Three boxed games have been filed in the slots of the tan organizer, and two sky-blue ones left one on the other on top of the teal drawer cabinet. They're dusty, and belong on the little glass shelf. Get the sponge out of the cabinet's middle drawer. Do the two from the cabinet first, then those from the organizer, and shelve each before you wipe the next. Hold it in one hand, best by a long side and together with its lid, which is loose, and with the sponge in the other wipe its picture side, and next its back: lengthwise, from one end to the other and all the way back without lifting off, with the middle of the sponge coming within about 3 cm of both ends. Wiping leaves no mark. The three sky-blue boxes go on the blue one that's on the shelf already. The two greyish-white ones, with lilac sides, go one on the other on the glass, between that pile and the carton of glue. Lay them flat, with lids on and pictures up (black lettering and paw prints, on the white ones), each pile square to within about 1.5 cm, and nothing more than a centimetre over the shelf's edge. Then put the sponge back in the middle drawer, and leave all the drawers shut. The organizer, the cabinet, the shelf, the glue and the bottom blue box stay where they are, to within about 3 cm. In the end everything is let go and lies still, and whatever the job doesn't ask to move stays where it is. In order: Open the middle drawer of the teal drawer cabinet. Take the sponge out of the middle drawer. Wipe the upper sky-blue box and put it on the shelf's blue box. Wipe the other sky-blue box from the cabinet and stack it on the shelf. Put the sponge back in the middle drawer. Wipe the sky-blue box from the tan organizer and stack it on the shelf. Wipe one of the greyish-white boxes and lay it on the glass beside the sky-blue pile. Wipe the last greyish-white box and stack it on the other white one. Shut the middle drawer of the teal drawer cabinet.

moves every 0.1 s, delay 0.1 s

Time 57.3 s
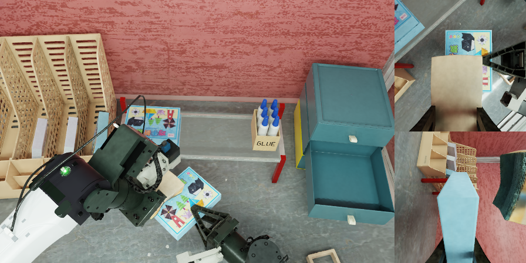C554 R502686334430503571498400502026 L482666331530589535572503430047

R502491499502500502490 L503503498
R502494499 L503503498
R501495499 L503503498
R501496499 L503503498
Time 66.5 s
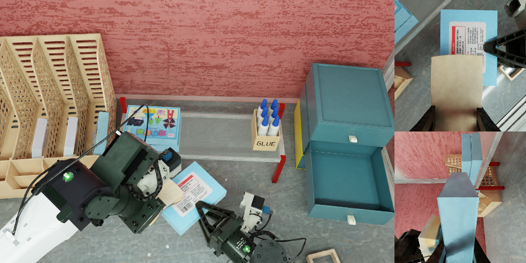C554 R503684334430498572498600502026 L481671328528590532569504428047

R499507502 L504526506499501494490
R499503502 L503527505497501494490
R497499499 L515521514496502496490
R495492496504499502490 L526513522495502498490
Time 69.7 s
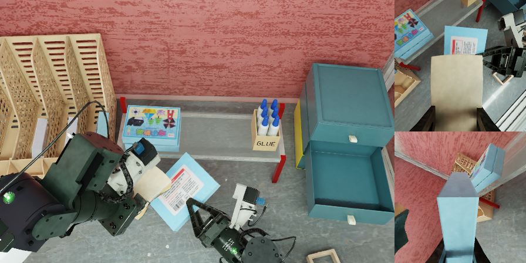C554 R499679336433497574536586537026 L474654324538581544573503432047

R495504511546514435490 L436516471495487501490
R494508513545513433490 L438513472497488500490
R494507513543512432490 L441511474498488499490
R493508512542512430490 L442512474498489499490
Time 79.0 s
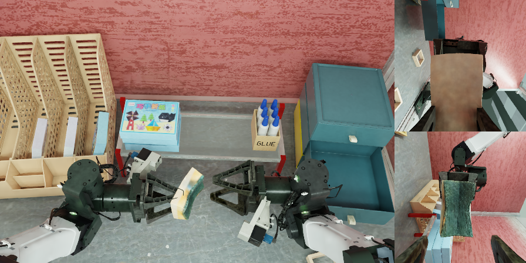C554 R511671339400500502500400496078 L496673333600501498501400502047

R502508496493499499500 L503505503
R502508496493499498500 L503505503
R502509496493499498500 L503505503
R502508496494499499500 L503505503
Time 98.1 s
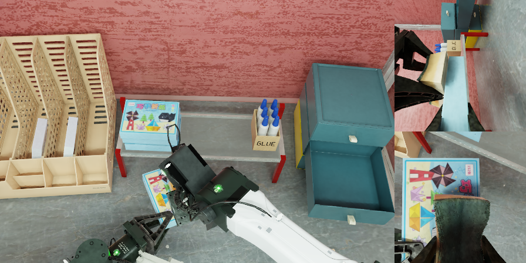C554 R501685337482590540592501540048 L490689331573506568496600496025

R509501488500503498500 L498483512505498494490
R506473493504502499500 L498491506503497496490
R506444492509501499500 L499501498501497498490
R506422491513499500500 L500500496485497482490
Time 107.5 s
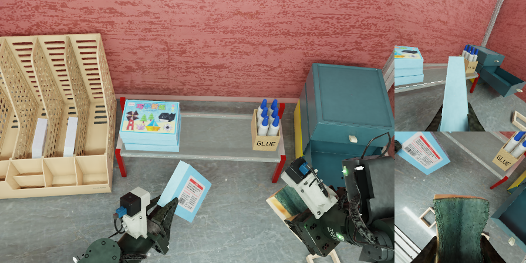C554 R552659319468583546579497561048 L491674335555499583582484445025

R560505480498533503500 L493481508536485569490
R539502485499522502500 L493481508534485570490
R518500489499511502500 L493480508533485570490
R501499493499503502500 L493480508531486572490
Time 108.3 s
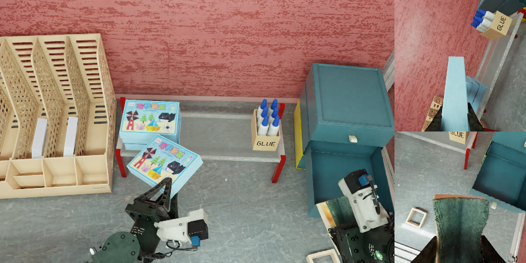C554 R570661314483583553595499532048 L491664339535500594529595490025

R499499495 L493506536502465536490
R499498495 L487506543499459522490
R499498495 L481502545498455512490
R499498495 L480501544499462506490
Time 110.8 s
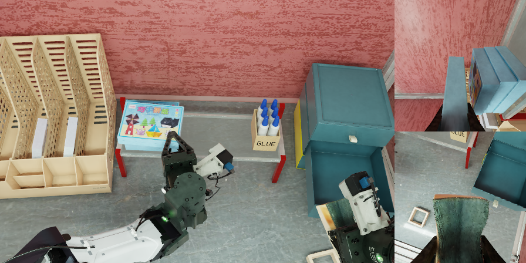C554 R570660313482583552595501531048 L489668369475500597499600500025

L498503502
L498503502
L499503502
L499503502
L499503501
L499503501
L499503501
L497507508
L495510515500500500490
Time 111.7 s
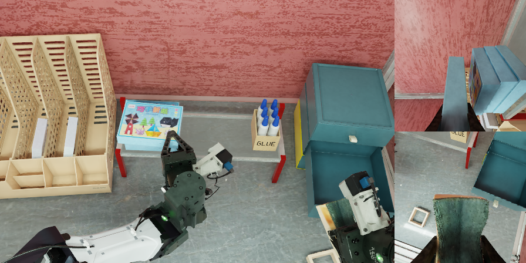C554 R570660313482583552595501531048 L489668370475500597499600499025

L494519515499500501490
L495526511
L498518504500501501537
L500511500500501500537
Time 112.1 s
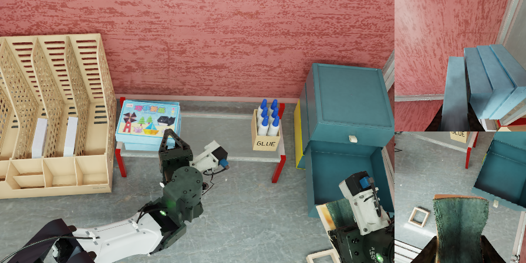C554 R570660313482583552595501531048 L487673374474501597497600498028

L499508498500501501530
L498509498
L498510498
L498512498497500503500
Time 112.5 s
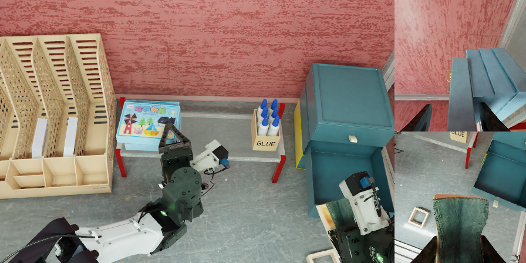C554 R570660313482583553595501531048 L488673374475500597500600500060

L498512498497500503500
L495506480497499501500
L493499462498498499500
L490494456497496487500
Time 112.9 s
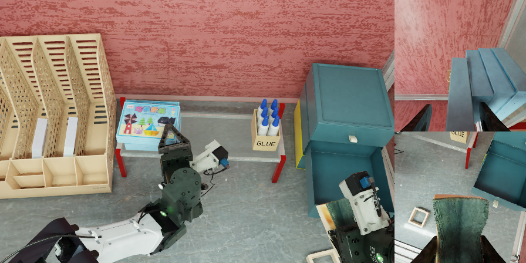C554 R570660313482583553595501531048 L487674373475500597500600499060

L490484458497495475500
L484485470495494459500
L478495480491492450500
L476506485488491444509
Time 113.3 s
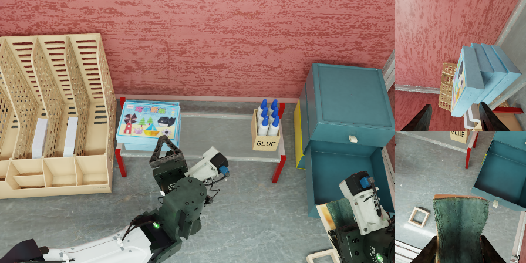C554 R570660313482583553595501531048 L486667363476509597527596498060

L475516486485491441509
L473523485483492438505
L474522484483492436500
L479525485483492439500
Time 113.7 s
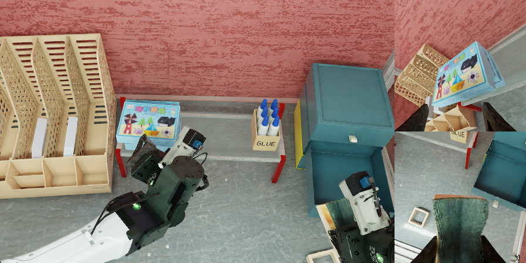C554 R570660313482583553595501531048 L480667362482532593577564493069

L485527487483492442500
L493529497486495456500
L498531504488498470500
L502526503491500484500
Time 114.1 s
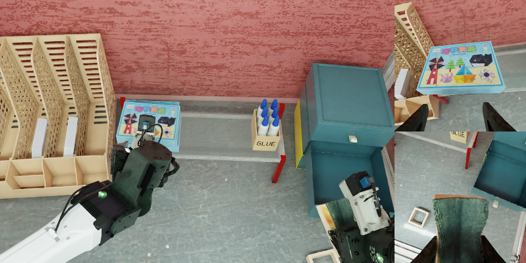C554 R570660313482583553595501531048 L474670363497549587599512496069

L503521499494501492500
L503518496495501498500
L500515496497500500500
L498515496497500502500
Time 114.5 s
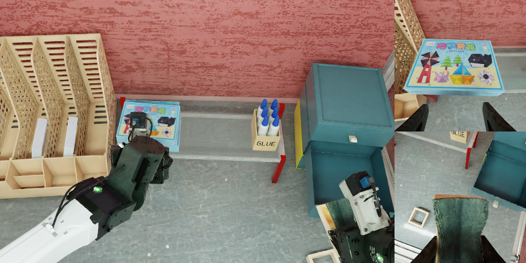C554 R570660313482583553595501531048 L475672364504552585600500495069

L497515496497500503500
L497515496497500503500
L497515496497499504500
L497515496497499504500
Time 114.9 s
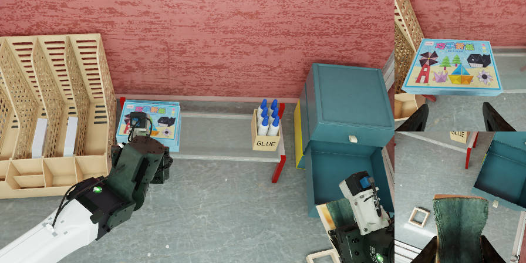C554 R570660313482583553595501531048 L476672364505552585600499495069

L496515496497499504500
L496515496497500504500
L496515496497500504500
L496515496497500504500
L496515496497500504500
L496515496497499504500
L496512497498499504500
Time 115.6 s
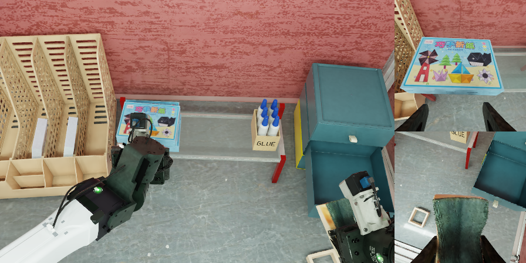C554 R570660313482583553595501531048 L476673363505553585600499495069

L497508498499500503500
L497506498
L498506498
L498503499
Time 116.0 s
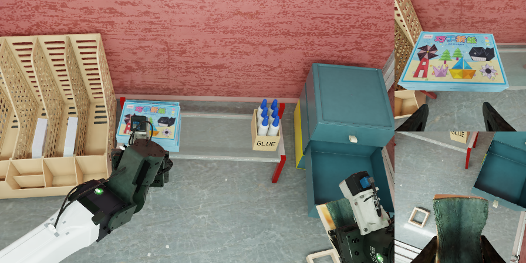C554 R570660313482583553595501531048 L475675363504554584600500495069

L498503499
L498503499
L498503499
L498503499
L498503499
L500498507
L502493515501501501500
L502491521
L501489524
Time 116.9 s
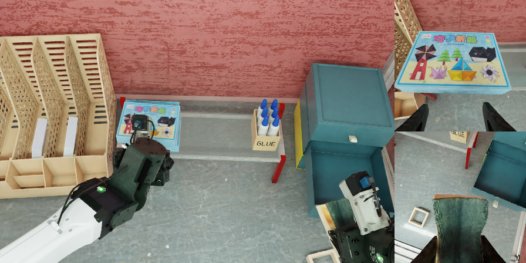C554 R570660313482583553595501531048 L475676365504555584600501495069

L502490523
L503492521
L502494521
L502496520
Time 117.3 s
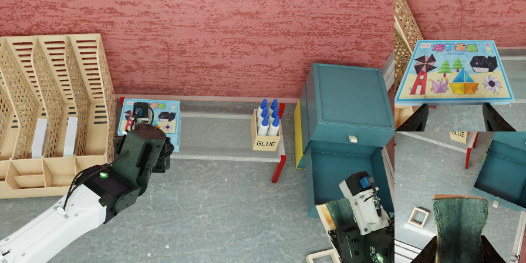C554 R570660313482583553595501531048 L476674371503554584600500496069

L501497515
L501497509
L498486482500500501500
L495474459500499500500
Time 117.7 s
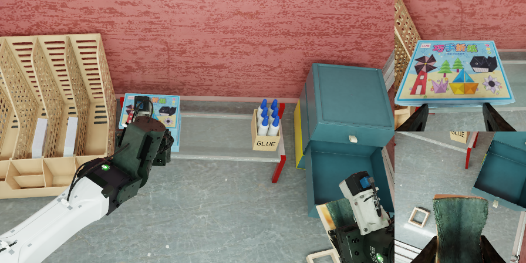C554 R570660313482583553595501531048 L476674375504554584600500495069

L486479445502498502478
L479483440506498503478
L459506453508495508488
L445525467508493512500
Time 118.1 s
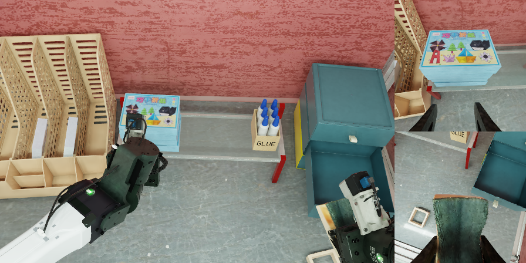C554 R570660313482583553595501531048 L472671359503553585600503494048

L435530489509493516500
L428522508512495517500
L429513524514496517500
L435511531514498517500
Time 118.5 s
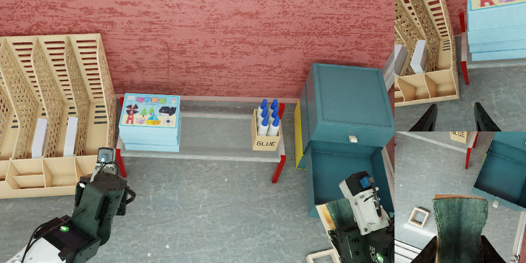C554 R570660313482583553595501531048 L449687354488551585598520502048

L451505535513502514500
L462504538511503511500
L474501540509505507500
L481499540508505503500
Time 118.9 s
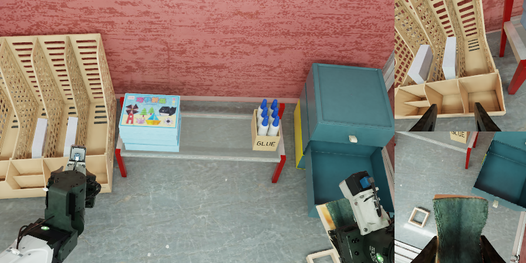C554 R570660313482583553595501531048 L429695363477543587594533509048

L492493530506505501500
L501484521507505500500
L506479513507504500500
L506482510506503500500
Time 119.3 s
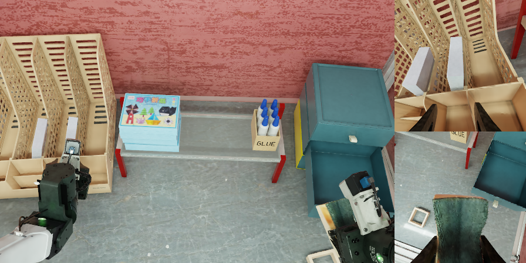C554 R570660313482583553595501531048 L425699370478541588594534507048

L504485508505502500500
L504486508504502500500
L504486507504502500500
L504487507504502500500
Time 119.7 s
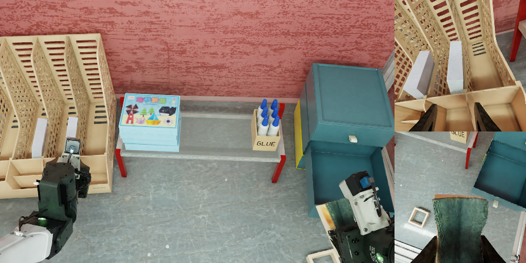C554 R570660313482583553595501531048 L425698370479540589594534507048

L504487507504502499500
L503487507504501499500
L503487507504501499500
L503488506503501500500
L503488506503501500500
L503488506503501500500
L503487507503501500500
L503487507504501500500
L503490505503501500500
L502494503
L502494503
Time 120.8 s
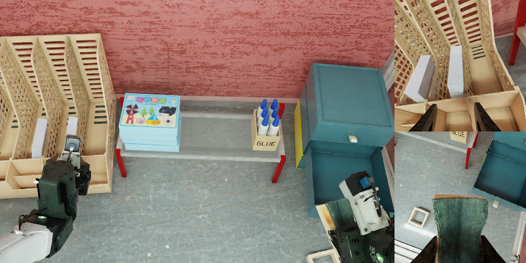C554 R570660313482583553595501531048 L425696371479538590594534507048

L502494503
L502494503
L502494503
L502494503
L502494503
L502494503
L502496502
L502498501
hold
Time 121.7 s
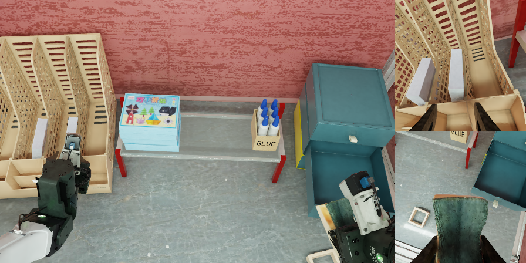C554 R570660313482583553595501531048 L426695372480537591594534507048

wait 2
R500500499 L499505510501501500500
L496511519
L495516526501502500500
L491516526
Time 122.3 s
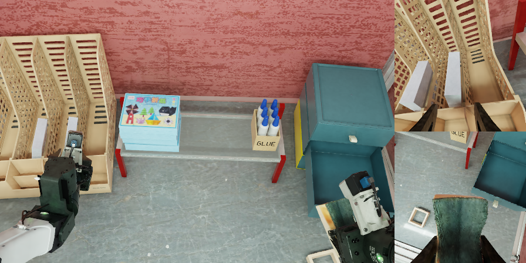C554 R570660313482583553595501531048 L426697375481537591594534506048

L492511523
L494506522
L496503514
L496503507
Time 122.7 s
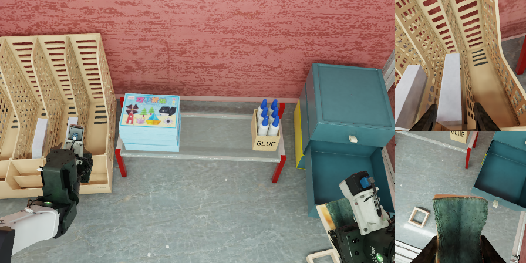C554 R570660313482583553595501531048 L424701383481536591594534506048

L496503501501500499460
L496504500500500500460
L497506500499500500472
L501507499498501499477
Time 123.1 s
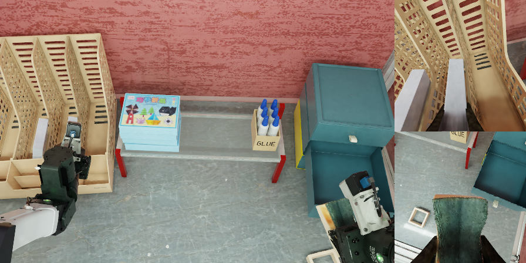C554 R570660313482583553595501531048 L423700384480534592594534507024

L502507499498501499477
L502507499498501499477
L501487499500501499490
L501466499502500499490
L502448498
L502432497503500499490
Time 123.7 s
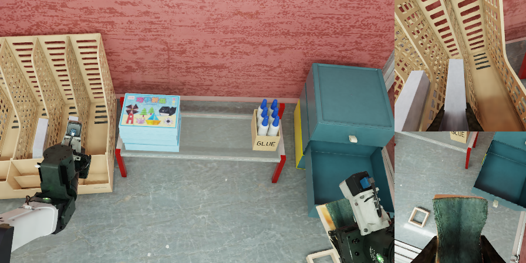C554 R570660312482583553595501531048 L423697384481535592594534506023

L503426493503499499490
L503431487501498499490
L506458469496497499490
L508479454492497499490
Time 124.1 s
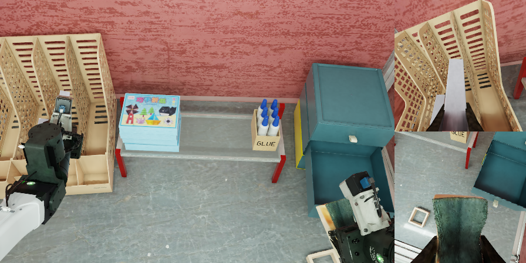C554 R570660312482583553595501531048 L424673384482529594594533508023

L511496436492498500490
L512505425494498501490
L519508421499502507490
L525503425505506512490
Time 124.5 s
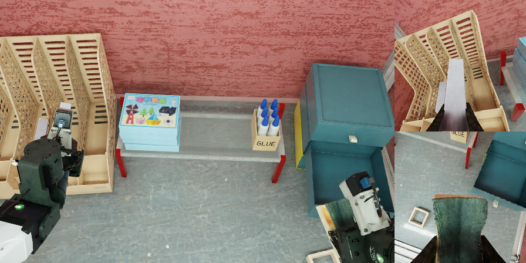C554 R570660312482583553595501531048 L430667366484531594594534504023

L533501431511512520490
L538499437515517526490
L542499447519520530490
L544497455522521532490
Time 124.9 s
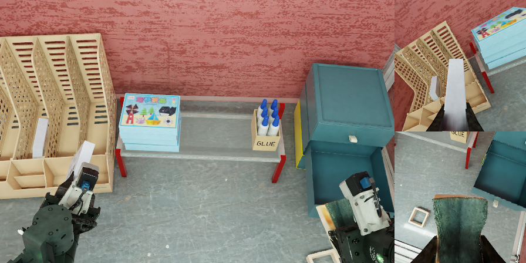C554 R570660312482583553595501531048 L445670342499522598585551489023

L547500468524523532490
L550502477525526532490
R479502509501499499500 L549504489526526531490
R459504518501499498500 L549504497527528531490
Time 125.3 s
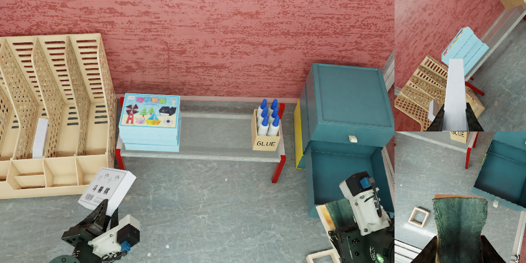C554 R569660312482583552595501531048 L461676331524508597558579479023

R444502525502499498500 L554500501529530529490
R446499531503505499500 L558493501530533526490
R450501534503509499500 L558493500530534525490
R448500535503510500500 L560493500530535525490
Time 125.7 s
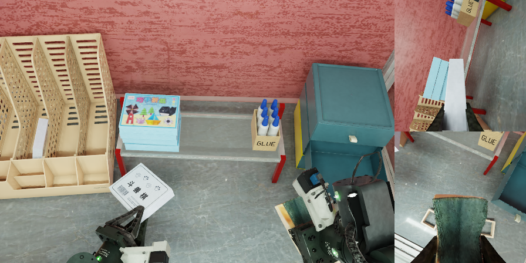C554 R550662316478585548591500542048 L477687333550507586520596480023

R446500532504509500500 L543485498525526516490
R445497530505508501500 L525483495518516508490
R444498530505507501500 L509483493512508502490
R443501530504506500500 L503486496507504499490
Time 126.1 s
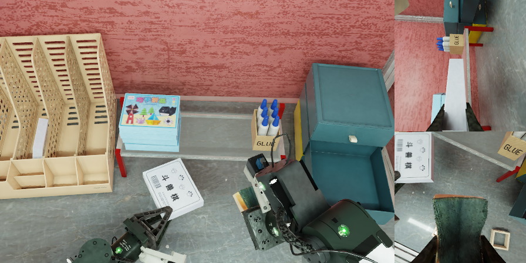C554 R531665323480587546591499541048 L490687333569503572500600496023

R445506526501505498500 L500489498505502498490
R447509522500504497500 L499491499503501498490
R448510520499504497500 L499491500503501498490
R450510519499503497500 L498492500503500498490
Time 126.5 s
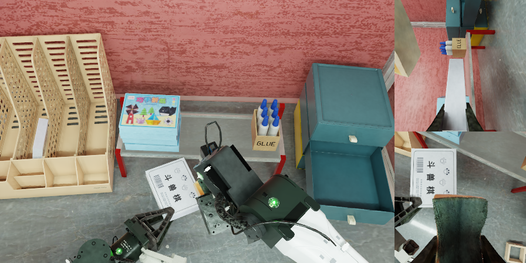C554 R512669330482588544591498541048 L491686332571502570499600499023

R468507513500503497500 L498492500502500498490
R487504507501503497500 L498492501502500498490
R501501503501504497500 L498492501502500498490
R503497503502503498500 L498492501502500498490
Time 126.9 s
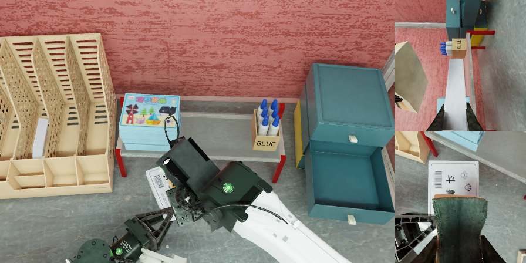C554 R501671333483589541591499541048 L491686332572502570498600499023

R502497504503503498500 L497492501502499497490
R502499504502502498500 L497492501502499497490
R502500504502502498500 L497492501502499497490
R501500503502502498500 L497493501502499498490
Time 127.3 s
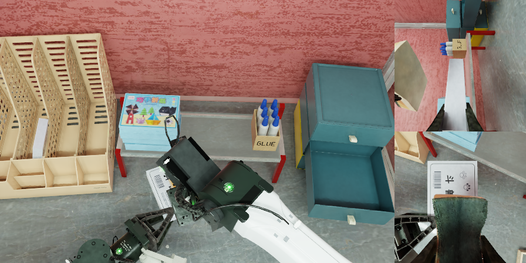C554 R501671333483589542591499540048 L491686332572501570499600499023

R500499503502502498500 L497493501
R501499503502502498500 L497494501
R501499504502502498500 L498494501
R501500504502502498500 L498494501
R501499504503502498500 L497494501
R500499504503502498500 L498494501
R501499504503502498500 L498494501
R501500504502502498500 L498494501
R500500504502502498500 L498494501
R500500504502501498500 L498494501
R500500504502501498500 L498494501
R501500504502501498500 L498494501
R500500503502501498500 L498494500
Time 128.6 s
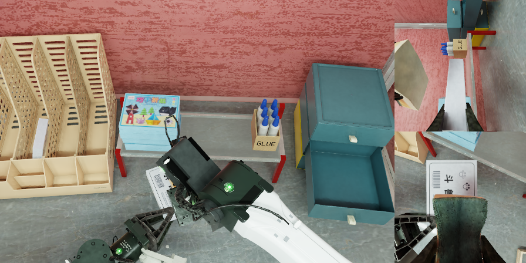C554 R501671333483589542592498540048 L491686332572501570499600500023

R500500503502501498500 L498495500
R500500503502501498500 L498495500
R500500504502501498500 L498496500
R500500504502501498500 L498496500
R501508503505502499500 L497493502501500498490
R502516502507502500500 L496492503502500497490
R502525501504502501500 L496492504501500497490
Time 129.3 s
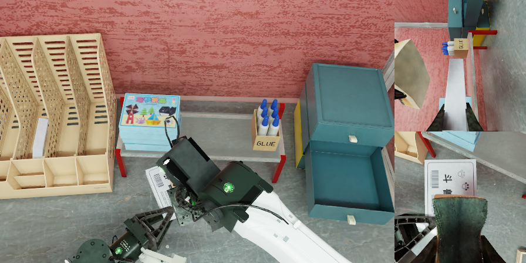C554 R502673333485589542592497540048 L491685333571500570500600500023

R499522503502501504500 L499493503501501497490
R496518507501501506500 L501495503
R495520505499500507500 L501496503
R491518515497499503500 L503495499501501498490
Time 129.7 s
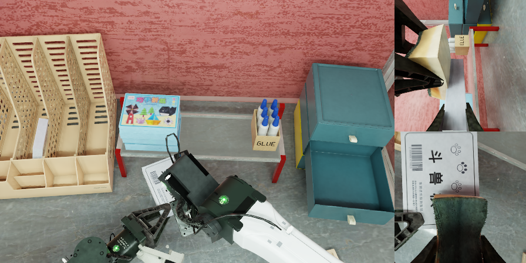C554 R503682332485590541592497540048 L489685334570500571500600501023

R486516525496498500500 L504492496501500497490
R481513535497498498500 L504489493502500496490
R481516537497497497500 L503490491502501496490
R484517533497497496500 L504489489503502496490
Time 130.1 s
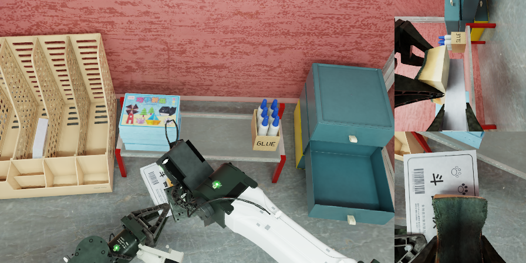C554 R498684341482590540592501539048 L488687335568502573498600499023

R485516532497497497500 L506487487503503496490
R485516533497497497500 L507485487504504495490
R486517533497497496500 L505484488504503495490
R491517521497497496500 L504483488504502495490
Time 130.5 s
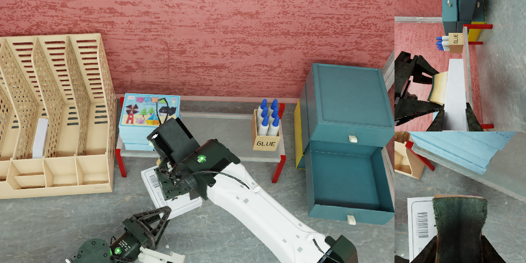C554 R492684353481590540591502540048 L489688334568504573497600498023

R497517508496498496500 L504483487504502495490
R508508485498500497500 L504483492504503495490
R514497473502502499500 L503483497504504495490
R520496463502503499500 L503482501505504495490
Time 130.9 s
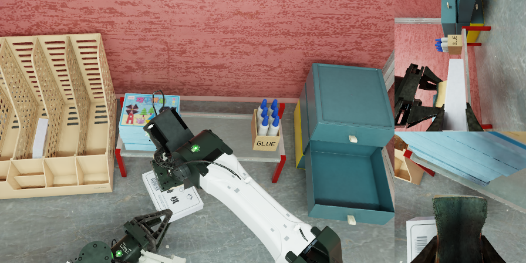C554 R492686356481590539591501541048 L490689332570505572496600496023

R522493458501503499500 L502479505506502494490
R518496459 L498478509506500494490
R517500463501503499500 L498482509505500495490
R519503463501503498500 L498484509504499495490
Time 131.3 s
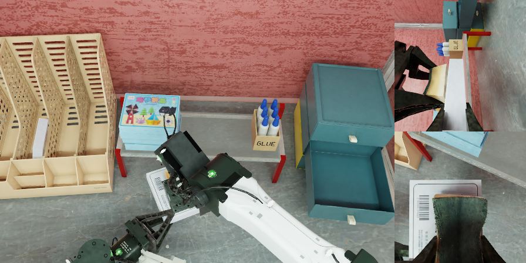C554 R498684343482590540592501539048 L491688332572504569497600497023

R520504463500503498500 L498485510504499495490
R514504474500503498500 L498485510504499495490
R509502487 L497485510504499495490
R505472494505502499500 L498492503503499496490
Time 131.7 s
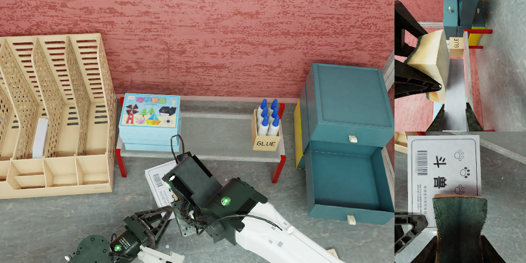C554 R503684332483590540592501538048 L490687334572503570498600498023

R505443492510500500500 L499500496501498498490
R506422491514498501500 L500499493485499482490
R507413492517496502500 L499501492467500467490
R515432493513493500500 L499502492453501454490
